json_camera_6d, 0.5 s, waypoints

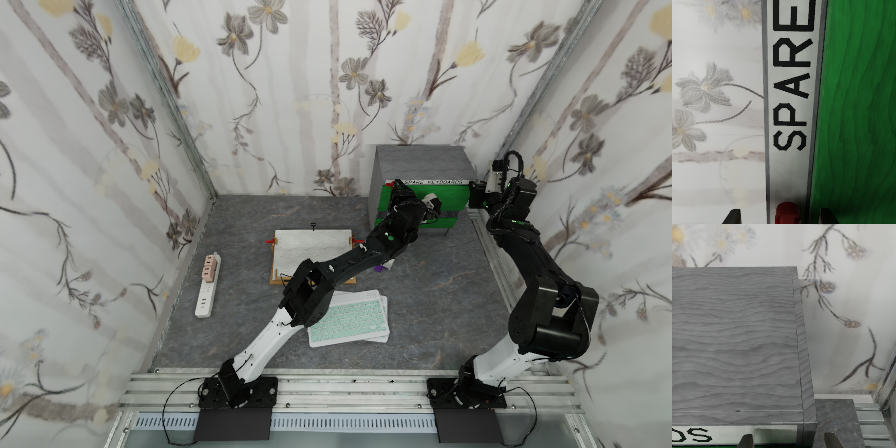R 438 -123 849, -3 -60 80, 100 -1 3, 31. L 188 -114 841, 1 -78 62, -1 62 78, 35. Camera 878, 2 -63 -78
{"right": {"position": [0.438, -0.123, 0.849], "rotation": [0.010, -0.800, -0.600, 0.999, -0.012, 0.032], "gripper": 0.031}, "left": {"position": [0.188, -0.114, 0.841], "rotation": [1.000, 0.010, 0.002, -0.008, 0.621, 0.784], "gripper": 0.035}}

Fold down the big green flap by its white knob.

{"right": {"position": [0.437, -0.123, 0.849], "rotation": [0.009, -0.800, -0.600, 0.999, -0.013, 0.033], "gripper": 0.020}, "left": {"position": [0.183, -0.112, 0.844], "rotation": [1.000, -0.004, 0.028, -0.019, 0.626, 0.780], "gripper": 0.035}}
